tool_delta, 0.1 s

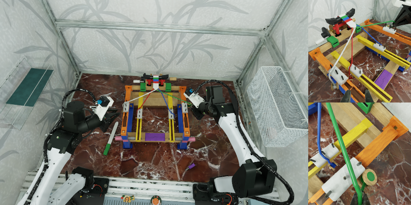R 194 752 497, -35 75 56, 71 -17 68, 5. L -161 669 412, 70 37 61, 66 1 -75, 16. Camera 967, 0 82 57, 100 0 0

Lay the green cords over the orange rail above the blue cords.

R502499499498508498498 L500500500500500500501
